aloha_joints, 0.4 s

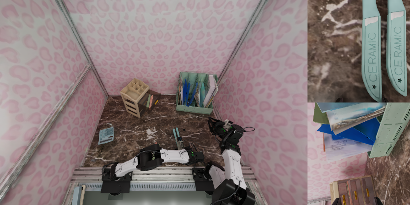R joints -30 49 26 2 -44 75, 297 -345 213, 93 26 -26, -25 -7 -97, 33. L joints -82 138 107 -59 -35 -90, 157 -132 14, 56 9 -82, 14 -99 -1, 40. Camera -93 40 898, 63 2 -77, 0 -100 -2
[-1.426, 2.411, 1.869, -1.038, -0.609, -1.576, 0.41, -0.520, 0.848, 0.452, 0.028, -0.765, 1.304, 0.35]

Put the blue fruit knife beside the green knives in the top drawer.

[-1.368, 2.396, 1.854, -0.959, -0.603, -1.491, 0.42, -0.520, 0.848, 0.452, 0.028, -0.765, 1.304, 0.35]
